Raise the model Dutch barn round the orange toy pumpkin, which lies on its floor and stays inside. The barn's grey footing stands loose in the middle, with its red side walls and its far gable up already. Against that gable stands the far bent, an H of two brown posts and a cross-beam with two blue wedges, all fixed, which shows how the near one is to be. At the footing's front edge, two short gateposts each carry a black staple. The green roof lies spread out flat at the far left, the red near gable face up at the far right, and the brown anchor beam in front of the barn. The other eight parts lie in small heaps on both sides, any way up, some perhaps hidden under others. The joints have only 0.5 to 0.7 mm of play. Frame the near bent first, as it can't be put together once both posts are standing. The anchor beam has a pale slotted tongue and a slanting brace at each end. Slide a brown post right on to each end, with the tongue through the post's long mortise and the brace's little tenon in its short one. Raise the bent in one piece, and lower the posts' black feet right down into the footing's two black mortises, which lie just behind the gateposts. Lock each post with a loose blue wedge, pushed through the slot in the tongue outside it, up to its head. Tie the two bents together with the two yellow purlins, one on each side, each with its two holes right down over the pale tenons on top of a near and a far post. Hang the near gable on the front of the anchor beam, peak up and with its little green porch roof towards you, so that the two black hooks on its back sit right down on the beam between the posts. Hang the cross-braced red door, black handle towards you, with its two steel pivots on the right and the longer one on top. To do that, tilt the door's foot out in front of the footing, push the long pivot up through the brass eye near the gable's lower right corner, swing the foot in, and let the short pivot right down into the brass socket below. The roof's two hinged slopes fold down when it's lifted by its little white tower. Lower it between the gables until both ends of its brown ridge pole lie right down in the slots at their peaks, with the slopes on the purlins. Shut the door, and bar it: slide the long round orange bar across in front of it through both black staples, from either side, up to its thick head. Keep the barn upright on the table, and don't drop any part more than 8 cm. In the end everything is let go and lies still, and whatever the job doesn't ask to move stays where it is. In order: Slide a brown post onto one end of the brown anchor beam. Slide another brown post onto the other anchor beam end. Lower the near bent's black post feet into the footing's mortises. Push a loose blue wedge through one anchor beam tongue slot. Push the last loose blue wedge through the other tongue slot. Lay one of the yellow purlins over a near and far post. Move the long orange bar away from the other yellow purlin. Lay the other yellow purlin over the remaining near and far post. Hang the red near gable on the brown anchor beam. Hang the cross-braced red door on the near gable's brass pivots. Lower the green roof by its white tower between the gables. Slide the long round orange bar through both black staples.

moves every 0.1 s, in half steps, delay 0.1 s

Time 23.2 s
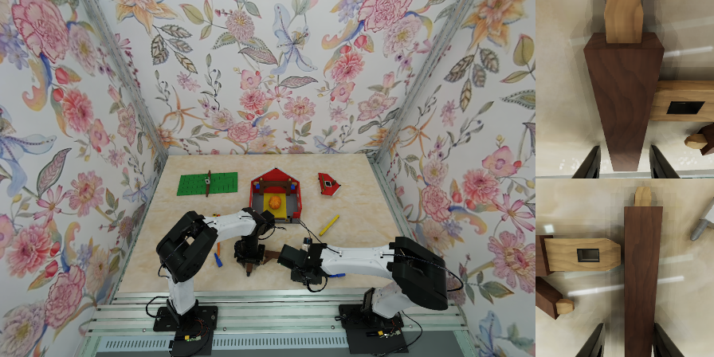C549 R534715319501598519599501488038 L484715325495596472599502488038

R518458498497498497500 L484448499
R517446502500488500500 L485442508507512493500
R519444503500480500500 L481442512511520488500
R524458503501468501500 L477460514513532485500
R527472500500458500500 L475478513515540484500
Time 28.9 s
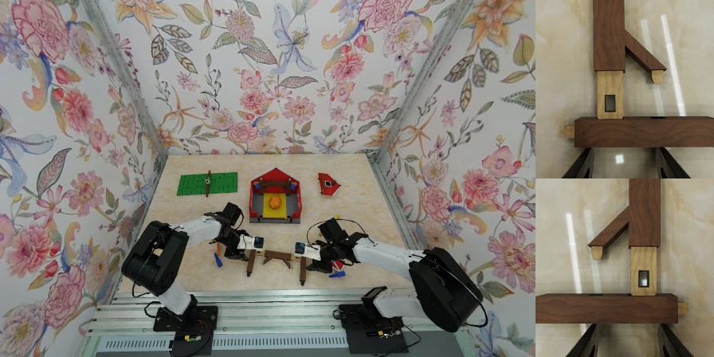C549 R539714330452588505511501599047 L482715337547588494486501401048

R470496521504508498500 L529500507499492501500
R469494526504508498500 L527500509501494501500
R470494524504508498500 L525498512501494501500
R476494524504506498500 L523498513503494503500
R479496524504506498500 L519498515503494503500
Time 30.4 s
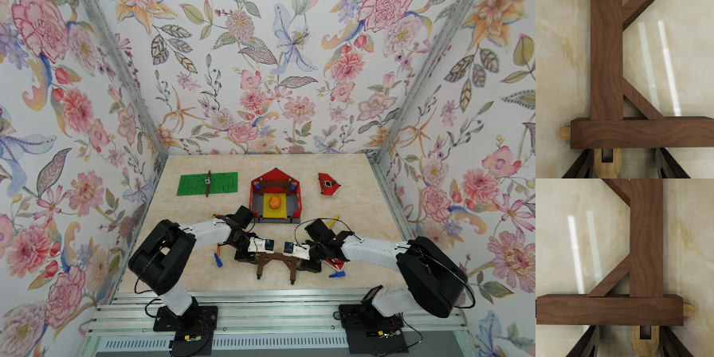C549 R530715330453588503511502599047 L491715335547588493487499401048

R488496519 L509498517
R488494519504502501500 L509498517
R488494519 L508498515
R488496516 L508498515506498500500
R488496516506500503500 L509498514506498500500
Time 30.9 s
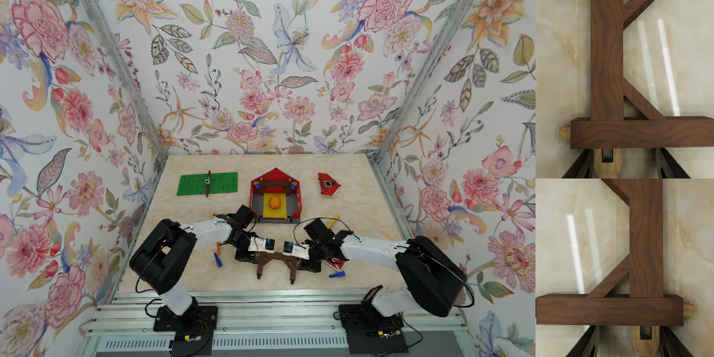C549 R530715330455589503512503599047 L491715335546589492487498401048

R488494516506500503500 L509498514506498500500
R488494516506500503500 L509498514507498498500
R488494516506500503500 L508498512506498497500
R488496516506500503500 L509498514506498497500
R495490520507502504500 L501490514507498498500
R502484521507502504500 L492484517507498498500
R513480515507504501500 L486472512507498495500
R523476505504504498500 L481460509505500494500
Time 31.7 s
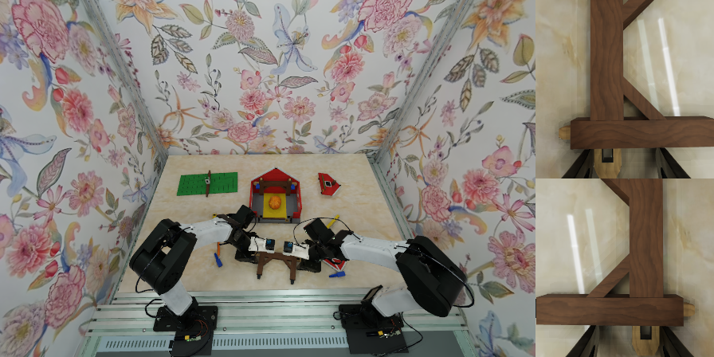C549 R530715330455589504512502599047 L491715335545589493487498401048

R524466497501504493500 L476446508504496487500
R524462489496504483500 L473440506502492480500
R503460497493504475500 L477434517504486469500
R483456507493506469500 L480434525506480460500
R467462510494506471500 L479440527508478456500
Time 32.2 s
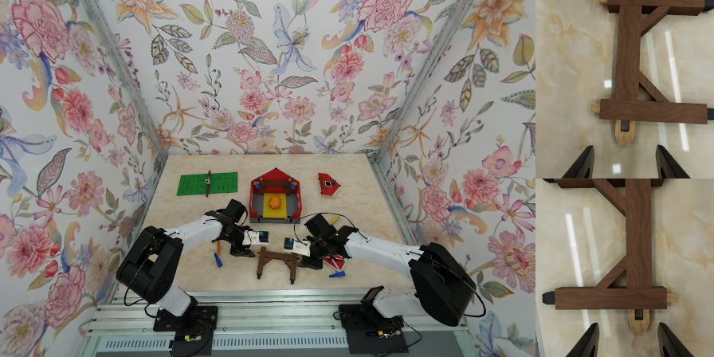C549 R529706331457590505513501599047 L487707339554584499495503400048

R467474510493508469500 L479444529509476454500
R474484508494508473500 L482444535509476454500
R476484511496508475500 L482440541509476454500
R482490511498506479500 L481438542510474453500
R483492509498506482500 L478436539512474454500
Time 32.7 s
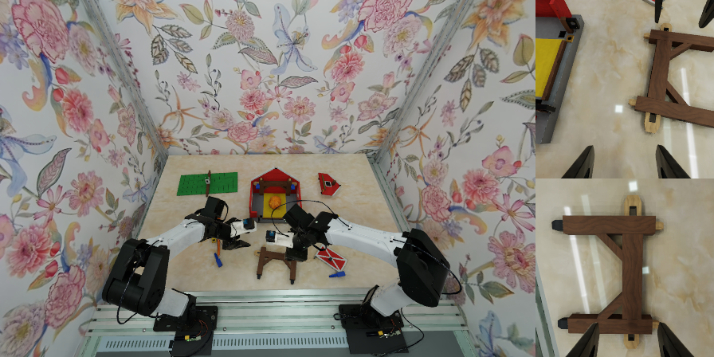C549 R517699334466594503511500599047 L482698347572568514513506401048

R489498509498506485500 L475438537512474454500
R489500509499506486500 L473438535512474457500
R498504509499504489500 L483452525510482468500
R499508507501504490500 L485456519509484473500
R500510508501504490500 L483458519510484474500
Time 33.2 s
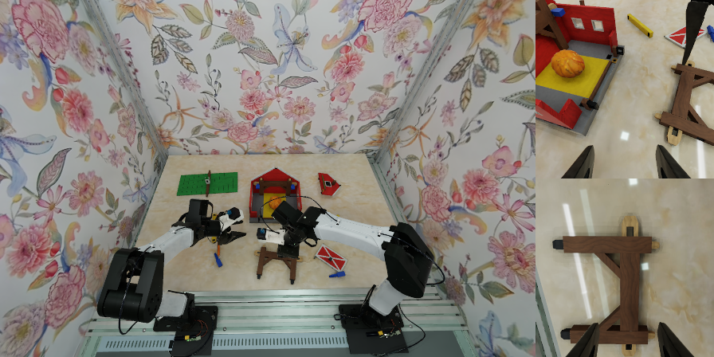C549 R512698335470595503512501599047 L477691353582549530531505405048

R498512509501504493500 L477464517509484475500
R499514510501504493500 L477466517509484478500
R503516508503504494500 L482468514509488481500
R503516508503504494500 L484470512508488483500
R503516508503504494500 L485472511508490485500
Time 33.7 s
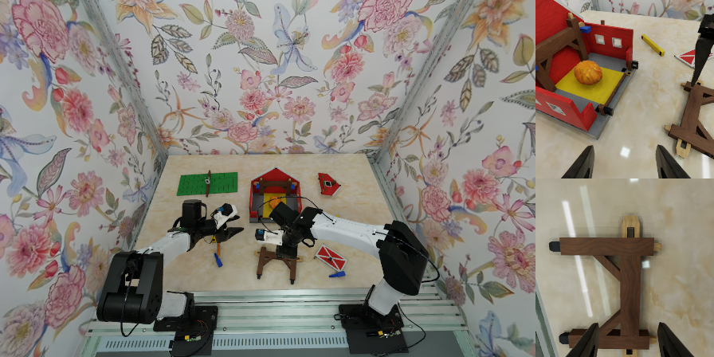C549 R511699335472596502512501599047 L475688356584539538540502409048

R507520507501504493500 L485472508508490485500
R510520504501504493500 L485474508508490488500
R511516502501502493500 L485474508508490488500
R513516504501502493500 L485478505507492490500
R514516502500502492500 L485484502505492491500
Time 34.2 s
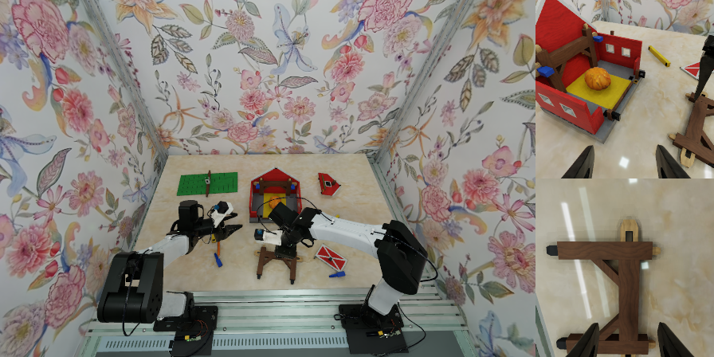C549 R510700336471596503512500599047 L473686358584532543545499411048

R514516502500502492500 L487488499505494494500
R514516502500502492500 L490490499506496497500
R513514501500502494500 L492490500507496498500
R510510501 L493490499507496498500
R507504501 L491490498504496498500
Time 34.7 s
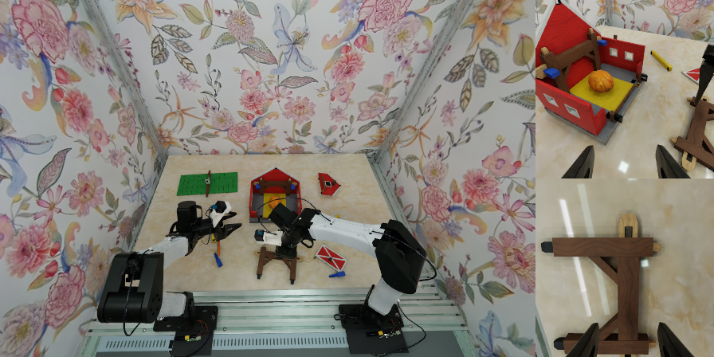C549 R511702336473596503512500599047 L472685359584530544547499412048

R502500504 L491492498
L493492499
L496494499
hold
hold
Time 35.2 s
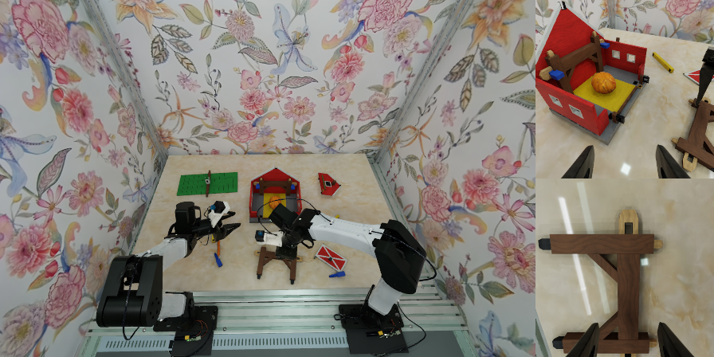C549 R512702336474597503512500599047 L471684358584529546548500412048

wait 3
R493508505501500501500
R486516509504500504500
R486526509
R489532506
R493532505
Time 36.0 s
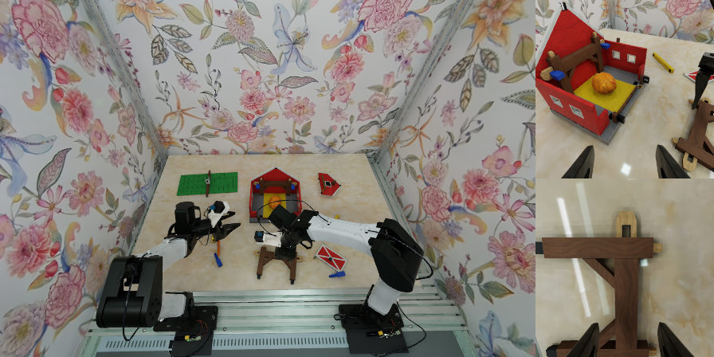C549 R511705336474596504512500599047 L471684358584529546548500412048

R493528505501502501500
R493522505
R493518505
R494516503
R496516502
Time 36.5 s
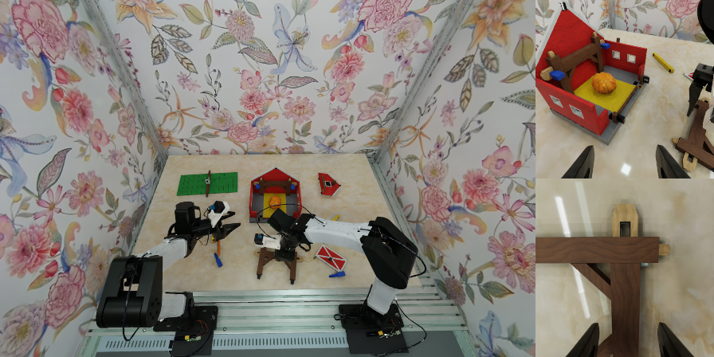C549 R511710336474596504512500599047 L471684358584529546548500412048

R496516502
R496516502
R497514500
R499514499500502500500
R499510499
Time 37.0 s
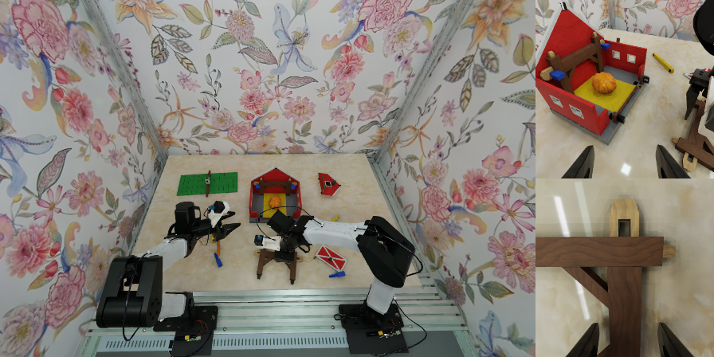C549 R511713337474596504513499599047 L471684358584529546548500412048

R499506499
R499504499
hold
hold
hold
hold
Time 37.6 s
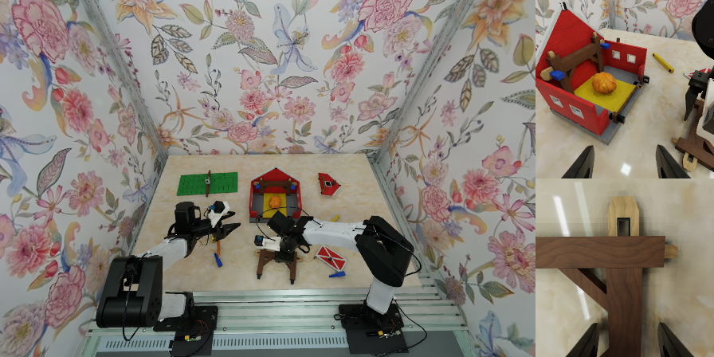C549 R511714337474596504513500599047 L471684358584529546548500412048

hold
hold
hold
R499500499500498500460
R499500499500498500460
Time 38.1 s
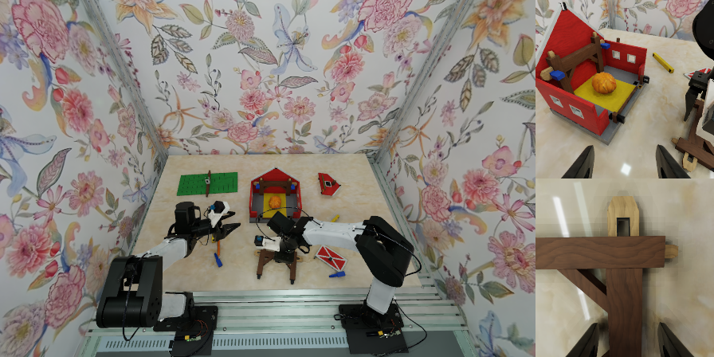C549 R510714337474596504514499599038 L471684358584529546548500412048

R499500499500498500472
R499500499500498500477
R499500499500500500477
R499500499500500500477
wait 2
R501500499
R501500499499500499490
R497482503501500501490
R492462506503500506490
R495452506503500503490
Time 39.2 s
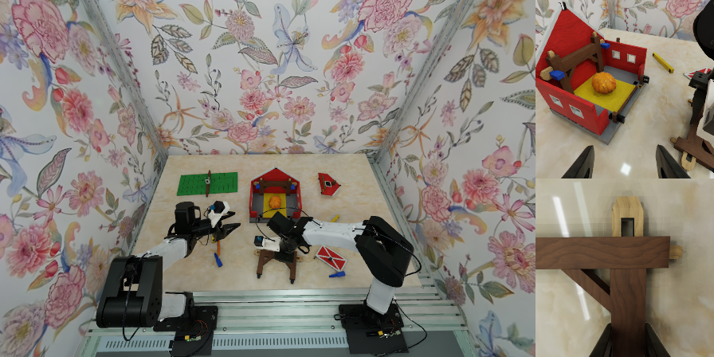C549 R510714336474596504513499599024 L471684358584529546548500412048

R498440509
R495426520514500502490
R496414531524500503490
R494404546538500505490
R492400557548500506490
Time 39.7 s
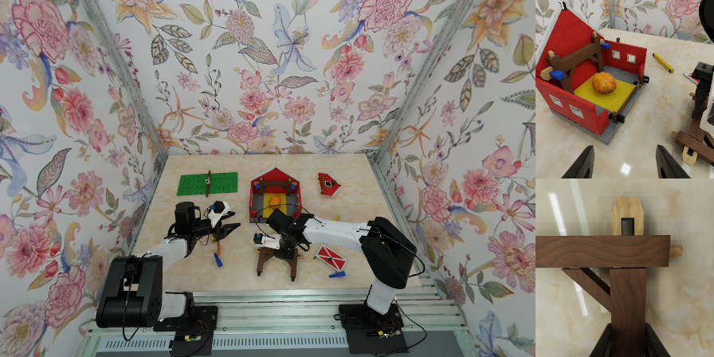C549 R511709338477597508514495599024 L471684358584529546548500412048

R496410561555498501490
R500420562558498498490
R495422565559498500490
R492422568561498501490
R491420570562498503490
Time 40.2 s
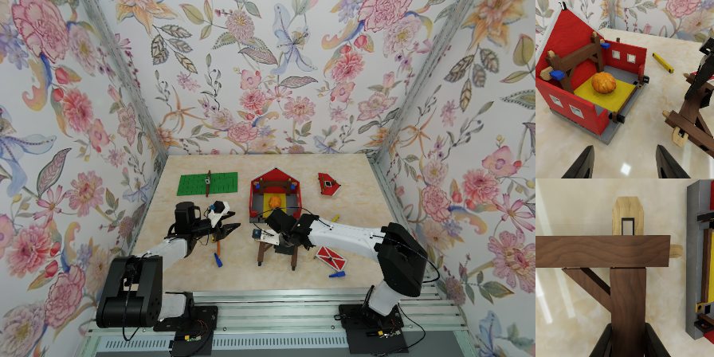C549 R511699345479592533510469594024 L471684358584529546548500412048

R492416568564498504490
R489408569565498505490
R488400570568498508490
R485396570569500511490
R486394569569500511490
